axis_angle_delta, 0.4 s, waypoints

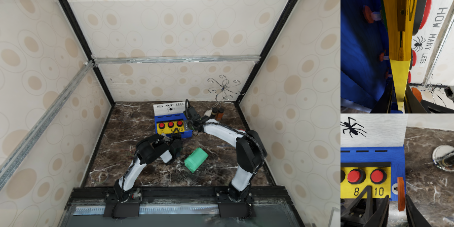R 395 -84 142, 59 8 -80, 13 -99 -1, 31. L 393 2 76, 100 -5 -8, 8 -3 100, 20. Camera -135 40 883, 65 1 -76, 0 -100 -1

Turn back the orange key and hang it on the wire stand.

right position: 1.2 0.2 -0.2; rotation: -0.10 -0.97 -0.20 2.0; gripper: 3.1
left position: 0.4 0.3 -1.2; rotation: -0.26 0.70 -0.66 2.3; gripper: 2.0
